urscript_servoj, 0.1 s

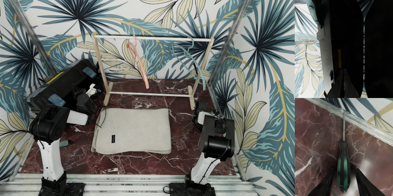R joints -12 100 52 -20 20 43, 342 -438 18, 26 -42 -87, -86 -51 -1, 48. L joints -14 118 55 74 -57 105, 493 327 190, 72 68 10, 1 13 -99, 2. Camera -144 -86 884, 63 -1 -77, 0 -100 1
servoj([-0.2099, 1.7424, 0.9103, -0.3450, 0.3562, 0.7580]) # right
rq_move(117) # right
servoj([-0.2430, 2.0536, 0.9659, 1.2985, -0.9939, 1.8258]) # left
rq_move(250) # left

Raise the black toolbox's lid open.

servoj([-0.2105, 1.7426, 0.9103, -0.3437, 0.3548, 0.7568]) # right
rq_move(116) # right
servoj([-0.2379, 2.0324, 0.9664, 1.3675, -0.9870, 1.8297]) # left
rq_move(249) # left
